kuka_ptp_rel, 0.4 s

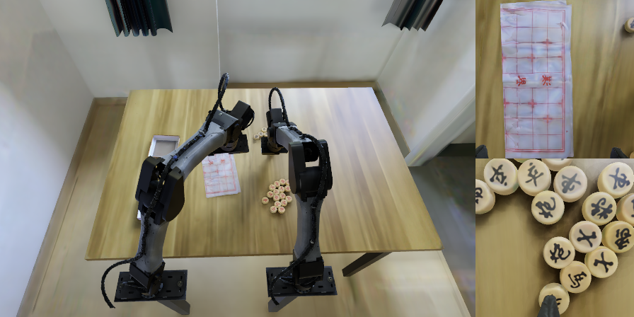R joints 6 126 91 -33 3 6, 495 -187 24, 36 -1 -93, -2 -100 1, 0. L joints -35 119 109 -63 -15 -39, 410 -6 156, 39 4 -92, 10 -99 0, 92. Camera -157 -13 932, 56 -3 -83, -3 -100 2

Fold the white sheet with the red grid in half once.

R: PTP_REL {A1 0.89, A2 -0.17, A3 -0.22, A4 -0.01, A5 0.16, A6 0.69}
R: GRIP(0.2)
L: GRIP(93.1)
